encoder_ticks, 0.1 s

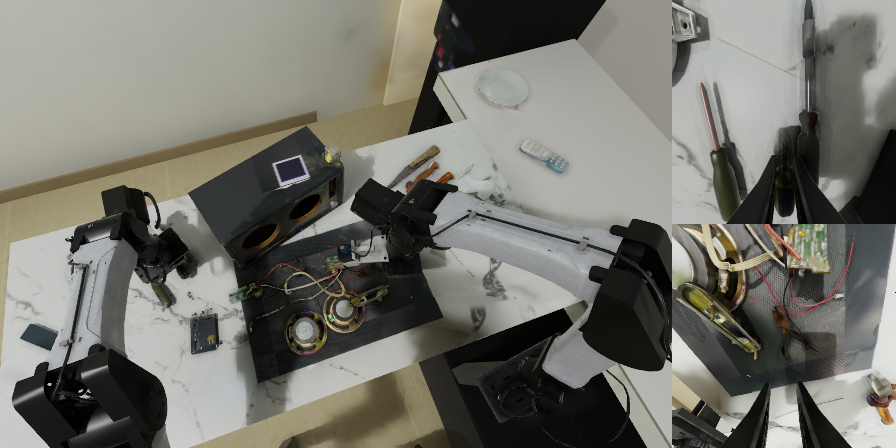R joints 27 108 80 -62 0 -41, 307 -152 68, -1 0 -100, 93 -37 -1, 29. L joints -4 143 124 -62 -1 -22, 519 276 20, 16 1 -99, 30 -95 4, 19. Camera 171 40 720, 37 -17 -91, -41 -91 0
2356,3277,2957,1339,2048,1577,29,2002,3675,3459,1341,2036,1795,19

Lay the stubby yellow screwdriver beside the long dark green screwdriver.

2356,3277,2957,1339,2048,1577,28,2015,3672,3446,1342,2004,1796,0
